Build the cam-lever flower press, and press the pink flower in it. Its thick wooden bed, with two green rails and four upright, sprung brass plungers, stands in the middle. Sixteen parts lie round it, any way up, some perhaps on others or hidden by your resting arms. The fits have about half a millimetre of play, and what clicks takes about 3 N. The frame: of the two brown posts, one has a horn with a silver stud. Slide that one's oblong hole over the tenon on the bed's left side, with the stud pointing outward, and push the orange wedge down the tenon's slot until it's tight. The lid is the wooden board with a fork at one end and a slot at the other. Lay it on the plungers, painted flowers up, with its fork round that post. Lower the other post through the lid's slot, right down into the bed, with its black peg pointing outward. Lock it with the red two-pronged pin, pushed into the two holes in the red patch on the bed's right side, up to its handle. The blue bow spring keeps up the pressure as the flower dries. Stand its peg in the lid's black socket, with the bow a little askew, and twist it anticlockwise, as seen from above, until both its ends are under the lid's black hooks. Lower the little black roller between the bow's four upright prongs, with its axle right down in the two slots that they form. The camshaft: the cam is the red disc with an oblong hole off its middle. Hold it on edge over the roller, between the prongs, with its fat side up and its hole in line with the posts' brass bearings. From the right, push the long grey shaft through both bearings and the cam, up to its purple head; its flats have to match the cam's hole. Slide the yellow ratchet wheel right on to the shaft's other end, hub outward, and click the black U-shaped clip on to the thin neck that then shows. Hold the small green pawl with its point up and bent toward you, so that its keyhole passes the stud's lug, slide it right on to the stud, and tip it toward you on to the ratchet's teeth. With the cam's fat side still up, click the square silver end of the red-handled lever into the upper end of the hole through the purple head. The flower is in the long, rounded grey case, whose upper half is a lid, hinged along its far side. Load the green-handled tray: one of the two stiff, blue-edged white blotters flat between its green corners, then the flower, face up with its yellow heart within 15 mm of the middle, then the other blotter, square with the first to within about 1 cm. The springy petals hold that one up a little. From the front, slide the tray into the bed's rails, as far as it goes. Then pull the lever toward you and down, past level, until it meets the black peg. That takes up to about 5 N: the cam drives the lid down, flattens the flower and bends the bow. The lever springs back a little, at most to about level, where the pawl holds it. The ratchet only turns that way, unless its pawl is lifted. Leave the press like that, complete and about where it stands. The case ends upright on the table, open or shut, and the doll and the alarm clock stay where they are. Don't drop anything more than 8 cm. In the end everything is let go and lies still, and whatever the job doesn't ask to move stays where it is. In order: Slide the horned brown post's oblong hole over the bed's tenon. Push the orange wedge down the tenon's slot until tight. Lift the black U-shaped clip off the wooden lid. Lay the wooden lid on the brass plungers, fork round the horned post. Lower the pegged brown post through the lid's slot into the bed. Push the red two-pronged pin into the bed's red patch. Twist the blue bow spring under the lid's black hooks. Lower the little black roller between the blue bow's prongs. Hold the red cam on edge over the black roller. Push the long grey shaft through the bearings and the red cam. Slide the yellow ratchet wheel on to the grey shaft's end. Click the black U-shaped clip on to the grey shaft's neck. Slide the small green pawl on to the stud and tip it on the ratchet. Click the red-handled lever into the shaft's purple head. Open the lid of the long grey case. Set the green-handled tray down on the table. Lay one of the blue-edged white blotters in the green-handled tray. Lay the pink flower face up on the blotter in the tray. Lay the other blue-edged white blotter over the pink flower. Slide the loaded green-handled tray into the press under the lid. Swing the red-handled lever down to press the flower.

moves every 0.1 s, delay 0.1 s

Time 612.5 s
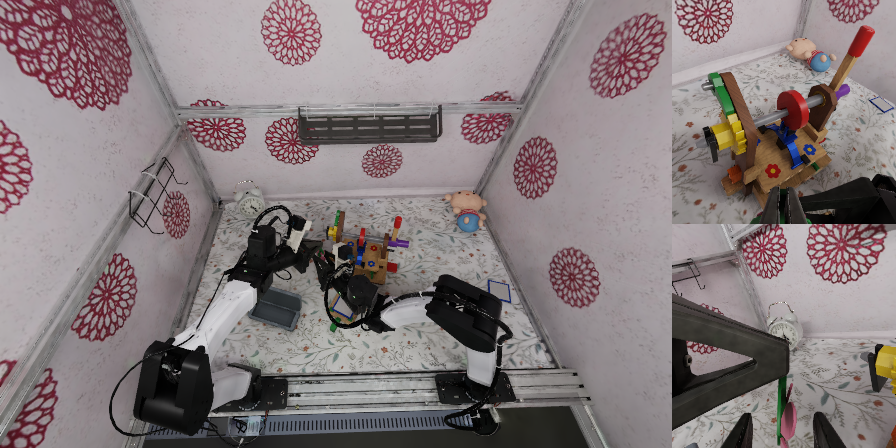C550 R485672364442496581576531557034 L488664368576532556563480425004

R500499500500501501467
R500499500500500501487
hold
hold
hold
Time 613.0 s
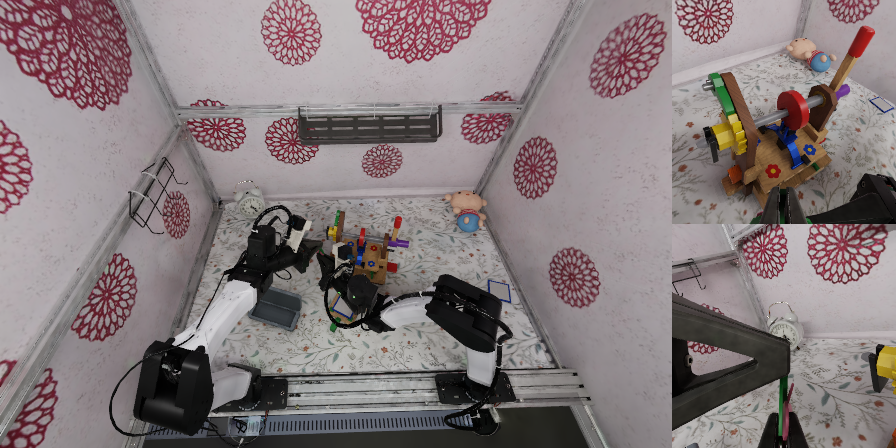C550 R484672364441496581576531557003 L488664368576532556563480425004

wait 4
L500500500500500500526
L500500500500500500526
L500500500500500500518
hold
hold
hold
L496498497
L493497495
L491496493
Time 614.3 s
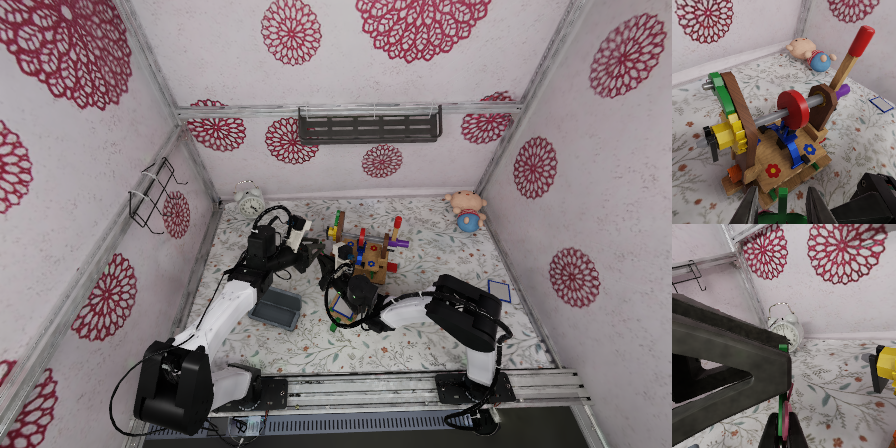C550 R484672364441495581576531557003 L488664368576532556564479426028

L493494493
L494494492
L494496492
L493497491
L493496490
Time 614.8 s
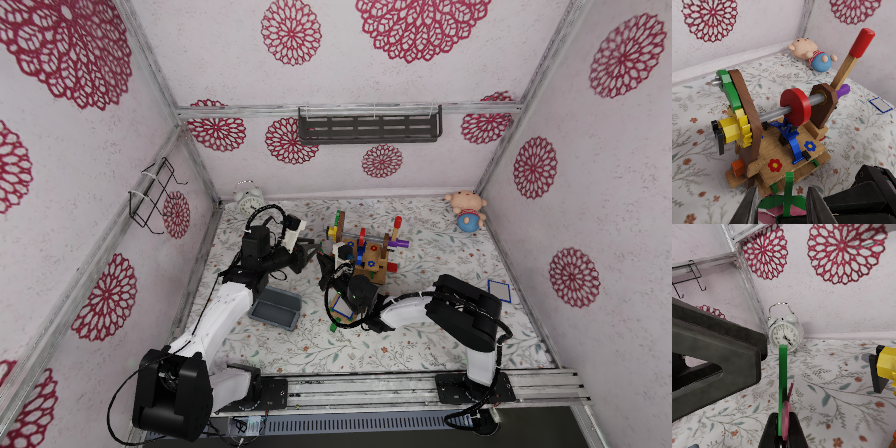C550 R484672364441495581576531557003 L485662367576532557564479426028

L495497491
L497500493
L499502495
L499502495
L499502496
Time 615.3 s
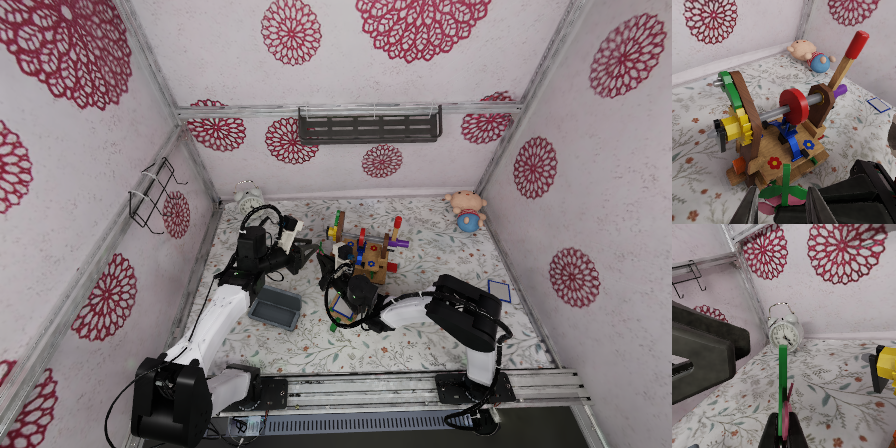C550 R484672364441495581576531557003 L484661366576531557564479426028

L499501496
L499501496
L499502497
L500504498
L500505499
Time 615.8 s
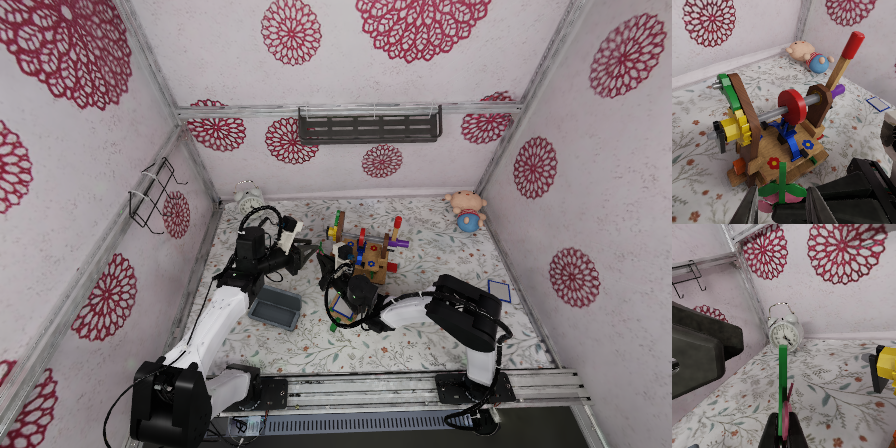C550 R484672364441495581576531557003 L483661365576531557563481425028

L500503500
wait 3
R502500500502499496498
R503499500504498492498
R506499500507497486498
R509498500510495481498
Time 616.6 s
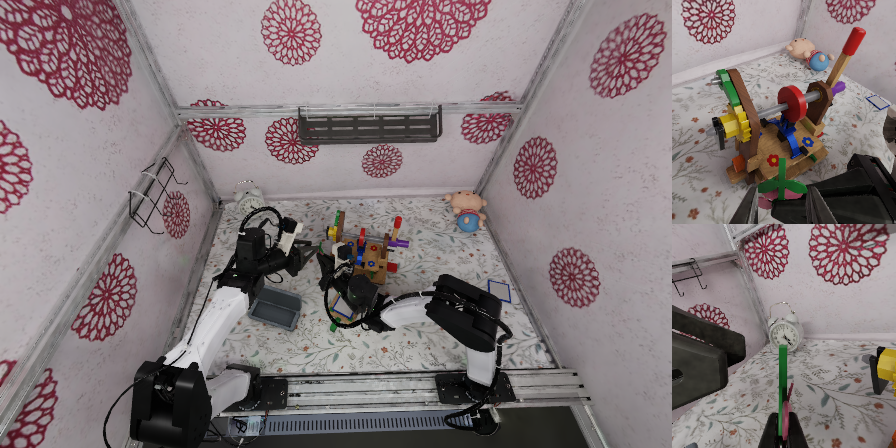C550 R485673364440496580577526558003 L483661364576531556563480425028

R511496498512494478498
R510491497514492477498
R509491495515491476498 L492502504496497502505
R509494493516490476498 L484504507493494503505
R510497492516490475498 L474505510488490504500
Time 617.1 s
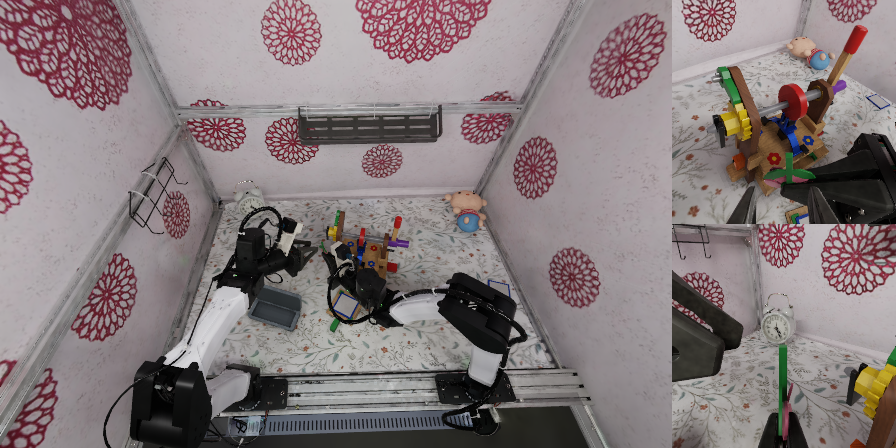C550 R489672365434501575575497566003 L482663365575534557565478427033

R510499491516489475498 L467505511485488505500
R511498491516489476498 L462507507481487505500
R511497490516488477498 L460511503478486506500
R512498488517488477498 L460513496476486506500
R512500487517488478498 L461514492475487506500
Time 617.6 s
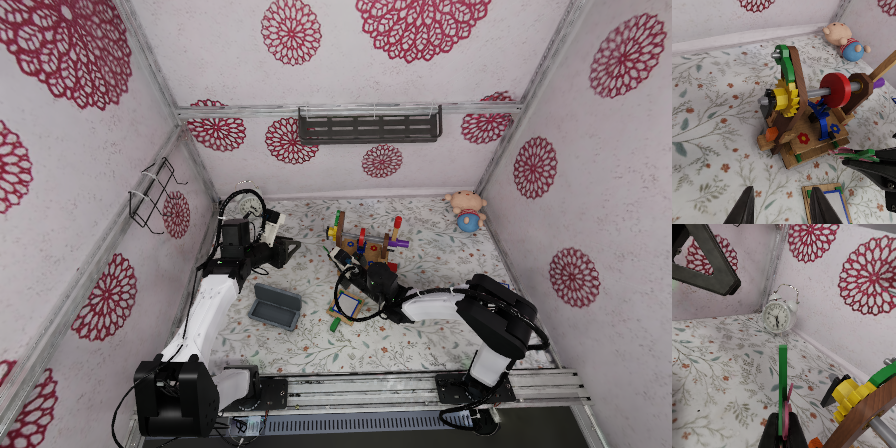C550 R494672363427507568562466571003 L467663369563549560577468445033

R512501486517487478498 L462514486474488506500
R513501485517487478498 L463514483473489506500
R513501484518486479498 L467513478472491507500
R514502483518486480498 L469513475471493508500
R514503482518485480498 L486513473471499510500
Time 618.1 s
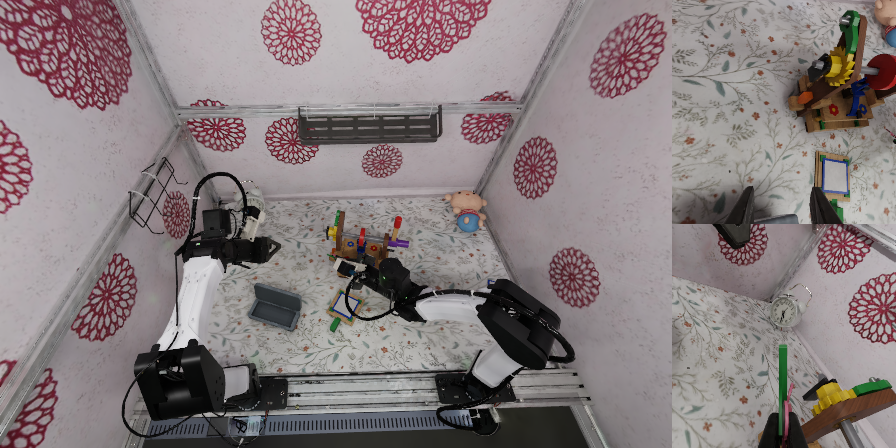C550 R499673360420512559540438568003 L452665366551569551586460468033

R514504482518485481498 L500513472471503511500
R513503482517485483498 L520512473475507511500
R512503482516486485498 L534510474479509510500
R510504482514487486498 L538508477482509509500
R510504482513488488498 L537506481486506508500
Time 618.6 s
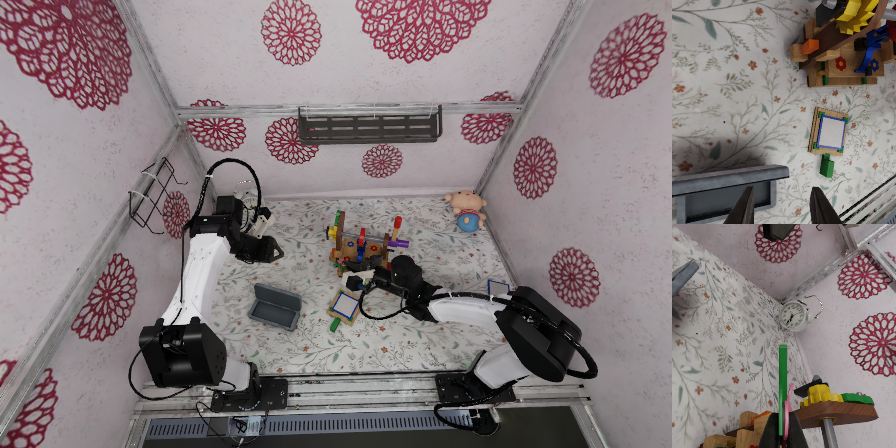C550 R504674356415518549517420558003 L461667359547584526587462468033

R511504482513488489498 L535505484488505507500
R512504483513488489498 L537505484490504507500
R509503486510491492498 L524503489493501505500
R508502486510491492498 L525503488494501506500
R509503484510490492498 L527503486495501506500
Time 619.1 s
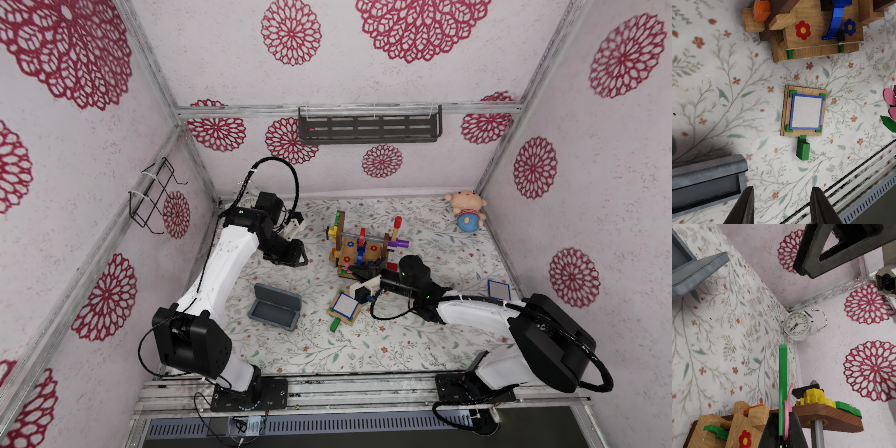C550 R507675352412520542502412547003 L475669354544589514585463463033

R512504483511489491498 L535503484495503507500
R509503486508491493498 L526503487496502505500
R509504485509491494498 L523502488496500505500
R509505483509490493498 L524502486497500505500
R512505482511489493498 L532502482497502506500
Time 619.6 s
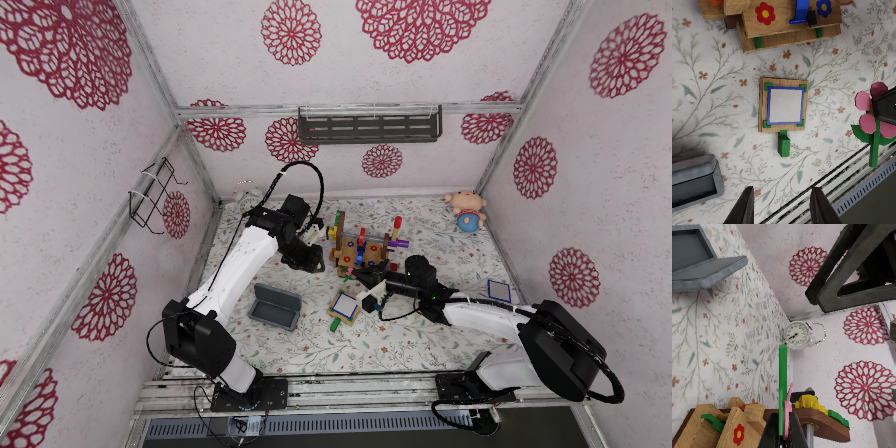C550 R511676349409522536491407536003 L488669349541591508584466458033

R509502485509491494498 L526502484497502505500
R507503486507492495498 L522502485498501505500
R506504486506493496498 L519502485498500505500
R507505487505493496498 L521501483499500505500
R507504489504494496498 L521501484499501505500
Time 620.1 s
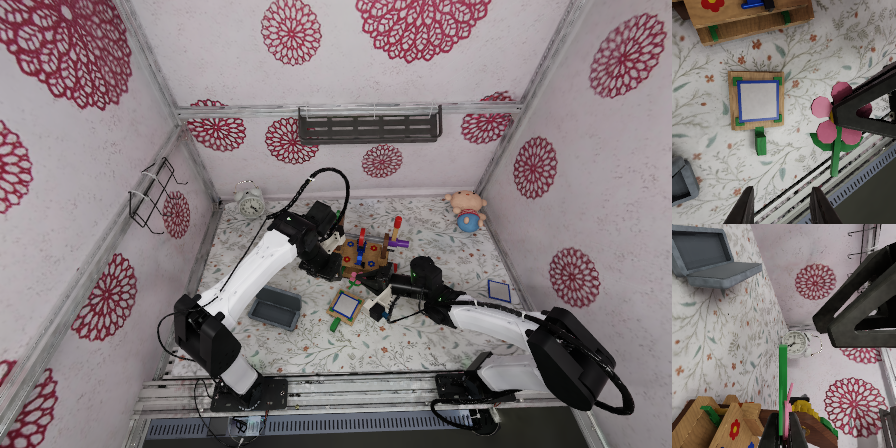C550 R513676345408523531484404525003 L500670341539592503581468452033

R505502491503495497498 L513501489499499505500
R504502492502496498498 L509502493499498504500
R503502493501497499498 L506502493499498504500
R503502494 L506502492499499504500
R503502494 L506501493500499504500
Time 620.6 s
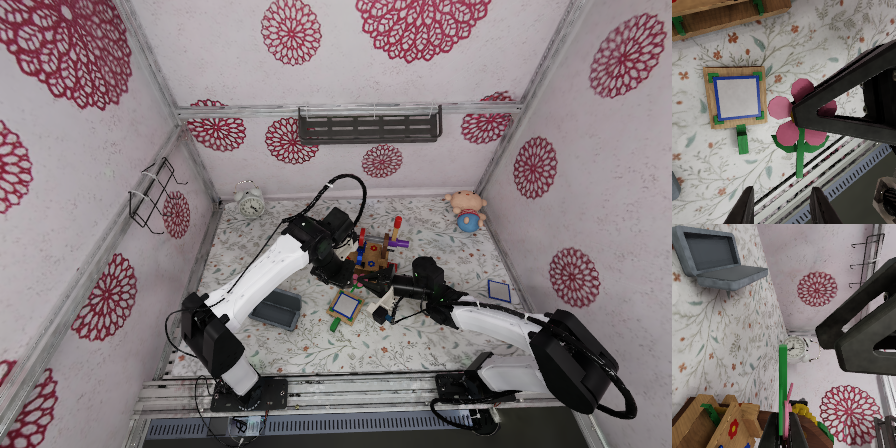C550 R514677344407524529482404521003 L506670337537593502581469450033

R503500495 L506501494500499504500
R503500496 L505501494500499504500
R502500497 L505501494500499504500
R501502498 L503502495500499503500
R500503499 L501501497500499503500
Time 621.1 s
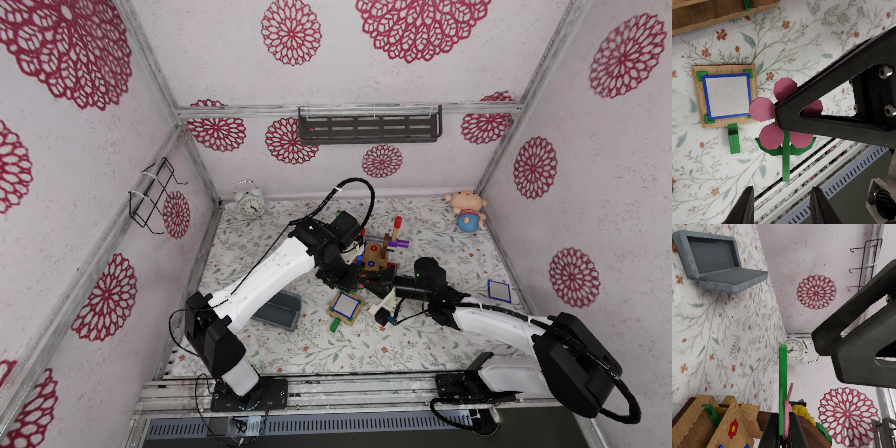C550 R515676343407524528482404520003 L509670335536593501580470449033

L499501499500499503500
L499501500500498503500
L499501500500498503500
L501506499499498504500
L502510499499498504500
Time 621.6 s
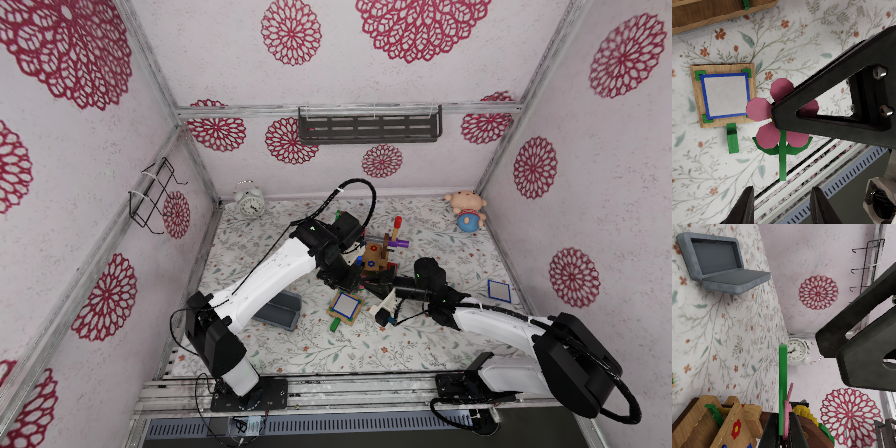C550 R515677343407524527481404521003 L509670335535594502581470449033

L502512498498498504500
L501509499499498503500
L501510500499499503500
L501512500
L502514500
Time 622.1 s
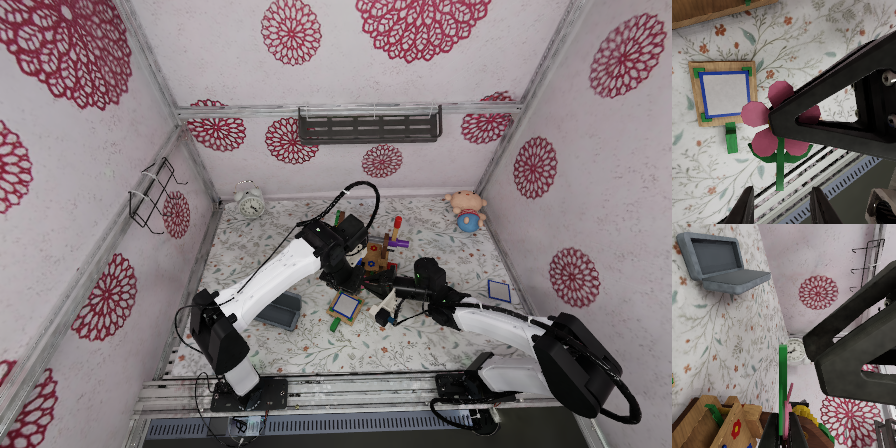C550 R515677343407524527481404521003 L510672335533594501582472450033

L502515499
L501513499
L500510499
L499508500
L499507499
